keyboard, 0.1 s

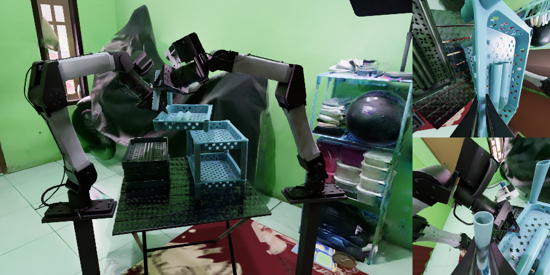R -157 120 917, -76 32 56, 65 39 66, 19. L -155 226 1001, 64 75 17, 77 -64 -4, 12. Camera 504, 0 31 95, 100 0 0

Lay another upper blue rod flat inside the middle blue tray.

R> d8 r1 w4 k4 x19 L> f2 w1 j1 x12
